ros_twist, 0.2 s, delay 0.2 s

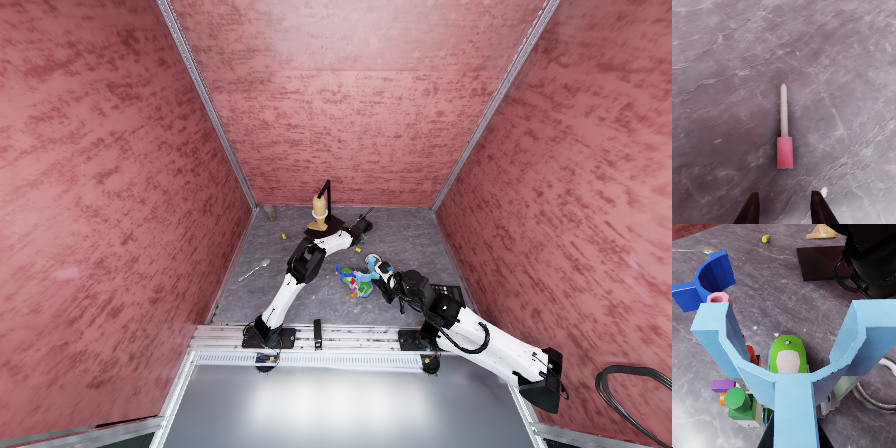R 177 -106 178, 58 64 -51, 75 -66 2, 14. L 480 -73 49, 62 -21 -75, -32 -95 0, 31. Camera -130 52 873, 64 0 -77, 1 -100 1

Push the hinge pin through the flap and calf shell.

right_twist: {linear: {x: -0.004, y: 0.004, z: 0.000}, angular: {x: 0.00, y: -0.02, z: 0.00}}
right_gripper: {position: 0.000}
left_twist: {linear: {x: 0.006, y: -0.002, z: -0.005}, angular: {x: 0.00, y: 0.00, z: 0.00}}
left_gripper: {position: 0.032}
